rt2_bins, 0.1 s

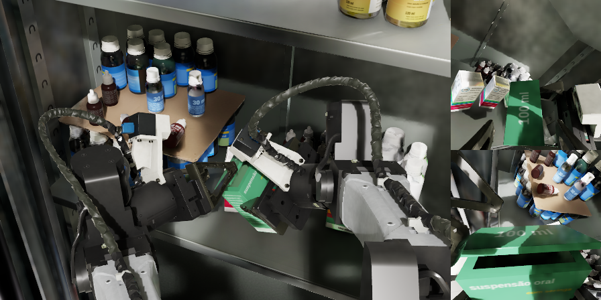R 299 100 175, 34 77 -54, 91 -14 38, 78. L 257 154 212, 91 -40 -6, -28 -73 62, 67. Camera -271 -94 709, 72 32 -62, 40 -92 0

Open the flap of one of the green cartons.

0 128 128 128 128 128 128 61 134 128 128 131 125 132 74
